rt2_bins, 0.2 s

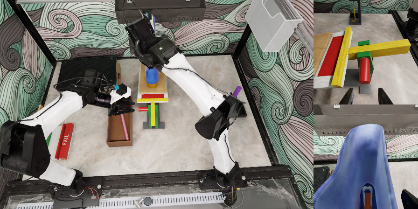R 470 -21 364, 89 -4 -45, -4 -100 1, 92. L 277 65 190, -3 -89 -46, -100 2 2, 32. Camera -124 -23 853, 52 -2 -85, -5 -100 -1

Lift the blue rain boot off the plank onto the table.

0 128 128 128 127 129 129 116 128 128 128 128 128 128 167
